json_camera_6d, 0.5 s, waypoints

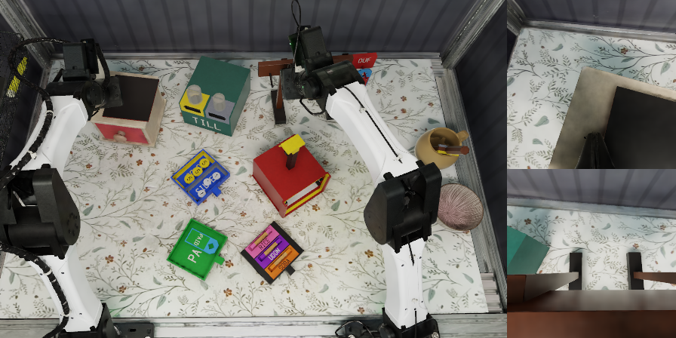R 109 -203 917, -7 -22 97, 99 -9 5, 54. L -361 -186 952, -15 -22 96, 98 -13 12, 0. Camera 928, 1 -40 -92
{"right": {"position": [0.109, -0.203, 0.917], "rotation": [-0.080, -0.970, -0.227, 0.994, -0.094, 0.050], "gripper": 0.054}, "left": {"position": [-0.361, -0.186, 0.952], "rotation": [-0.103, -0.965, -0.240, 0.984, -0.135, 0.121], "gripper": 0.000}}

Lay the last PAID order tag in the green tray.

{"right": {"position": [0.109, -0.203, 0.917], "rotation": [-0.080, -0.970, -0.227, 0.994, -0.094, 0.050], "gripper": 0.042}, "left": {"position": [-0.357, -0.186, 0.952], "rotation": [-0.103, -0.965, -0.240, 0.984, -0.134, 0.120], "gripper": 0.000}}
